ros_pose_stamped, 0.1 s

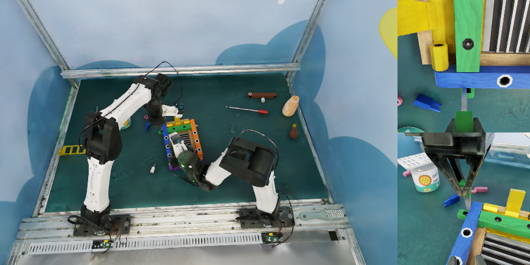R 289 43 97, 84 49 -24, 50 -87 -1, 15. L 385 101 107, 3 -2 -100, -98 -18 -2, 13. Camera -196 -40 946, 54 -3 -84, -5 -100 0
right_pose: {position: {x: 0.2888, y: 0.0435, z: 0.0973}, orientation: {x: -0.762, y: -0.202, z: -0.594, w: 0.161}}
right_gripper: {position: 0.0148}
left_pose: {position: {x: 0.3848, y: 0.1007, z: 0.1068}, orientation: {x: -0.769, y: 0.639, z: -0.016, w: 0.002}}
left_gripper: {position: 0.0132}

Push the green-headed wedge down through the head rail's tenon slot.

right_pose: {position: {x: 0.2888, y: 0.0434, z: 0.0974}, orientation: {x: -0.762, y: -0.202, z: -0.594, w: 0.162}}
right_gripper: {position: 0.0146}
left_pose: {position: {x: 0.3818, y: 0.1008, z: 0.1069}, orientation: {x: -0.769, y: 0.639, z: -0.010, w: -0.004}}
left_gripper: {position: 0.0000}
